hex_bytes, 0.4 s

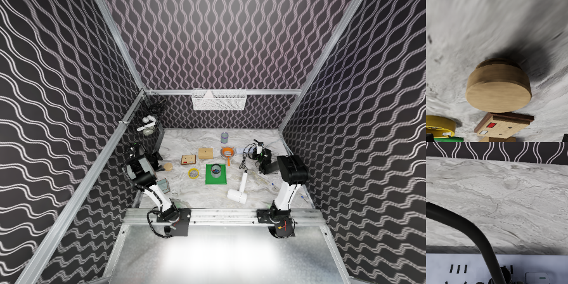R 336 833 583, -6 39 92, 100 -1 7, 23. L -373 803 442, 38 91 17, -41 0 91, 92. Camera 887, -1 78 63, 100 1 0

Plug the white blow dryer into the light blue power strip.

8527EF88A7F578B807DE980080080080080080000E
